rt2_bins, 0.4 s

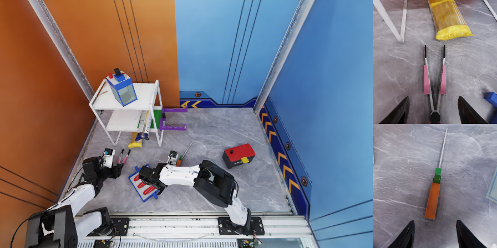R 255 3 61, 66 -25 -71, -32 -95 3, 53. L 288 322 54, 76 -11 -64, -15 -99 -1, 63. Camera -125 -63 879, 64 0 -76, -1 -100 -1

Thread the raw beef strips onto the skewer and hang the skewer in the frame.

0 129 136 122 130 124 111 115 128 128 128 128 128 128 94
